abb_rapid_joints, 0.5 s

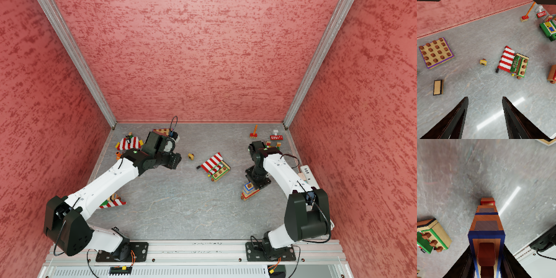R joints 9 87 65 -68 0 70, 254 -261 96, 0 -1 -100, -87 -49 0, 31. L joints -30 83 70 -37 0 -4, 343 107 194, 55 -32 -77, -45 -89 5, 57. Camera -122 -36 893, 63 -1 -77, -1 -100 1
T_ROB_R: MoveAbsJ [9.4,87.5,65.3,-67.7,0.2,70.3], vmax, fine, tool0;
T_ROB_R: g_MoveTo 31.2;
T_ROB_L: MoveAbsJ [-30.1,83.4,70.4,-37.4,0.1,-4.3], vmax, fine, tool0;
T_ROB_L: g_MoveTo 57.3;

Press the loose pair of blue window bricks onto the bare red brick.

T_ROB_R: MoveAbsJ [9.4,87.7,64.3,-66.8,0.3,70.3], vmax, fine, tool0;
T_ROB_R: g_MoveTo 17.7;
T_ROB_L: g_MoveTo 57.7;
